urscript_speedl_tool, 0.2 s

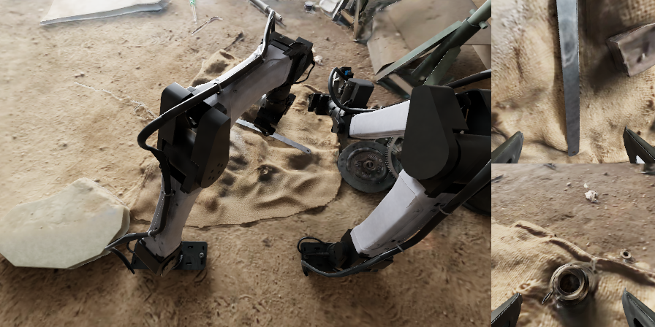R 284 514 470, -2 49 87, 100 6 -1, 92. L 87 478 341, 6 99 10, 52 -12 85, 92. Camera 589, 0 93 38, 100 0 0

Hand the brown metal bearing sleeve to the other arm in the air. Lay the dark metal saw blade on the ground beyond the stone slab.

speedl(in_tool([0.005, 0.001, -0.007, 0.02, 0.01, 0.00]), a=5) # right
rq_move(0) # right
speedl(in_tool([0.011, -0.008, 0.057, 0.09, 0.03, 0.00]), a=5) # left
rq_move(0) # left
